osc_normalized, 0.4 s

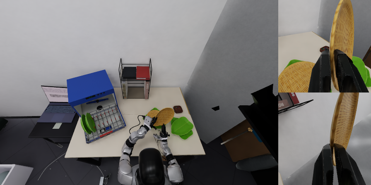R 338 -159 176, 76 3 65, -62 -28 73, 6. L 356 -86 274, 70 -71 -4, -70 -69 19, 7. Camera -46 71 1051, 65 -3 -76, -4 -100 1

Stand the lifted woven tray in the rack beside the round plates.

[-0.004, 0.001, 0.001, 0.000, -0.015, 0.009, 0.41, 0.000, -0.005, -0.001, -0.001, 0.008, -0.005, 1.00]
